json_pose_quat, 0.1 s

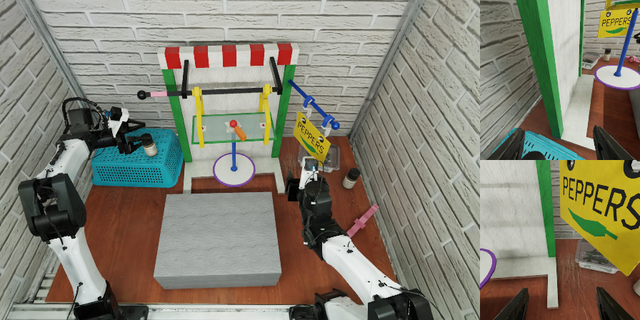R 372 -251 226, 97 1 -24, 1 -100 0, 66. L 515 266 259, 42 -89 -18, -91 -41 -8, 66. Camera -115 -57 903, 62 0 -78, 0 -100 1
{"right": {"position": [0.372, -0.251, 0.226], "rotation": [0.001, -0.786, -0.003, -0.618], "gripper": 0.066}, "left": {"position": [0.515, 0.266, 0.259], "rotation": [0.323, 0.632, -0.436, 0.554], "gripper": 0.066}}

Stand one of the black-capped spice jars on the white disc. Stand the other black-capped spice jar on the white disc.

{"right": {"position": [0.379, -0.289, 0.194], "rotation": [-0.033, -0.779, 0.048, -0.624], "gripper": 0.067}, "left": {"position": [0.530, 0.301, 0.216], "rotation": [0.313, 0.668, -0.407, 0.540], "gripper": 0.067}}
